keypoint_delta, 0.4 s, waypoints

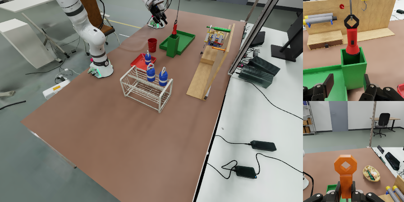R 202 178 1140, 59 42 69, 76 -1 -64, 22. L 110 500 1232, 60 58 -55, -68 0 -73, 59. Camera 757, -1 80 59, 100 1 0

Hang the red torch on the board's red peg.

R500500500517500486484500514 L548476432527489509509488512
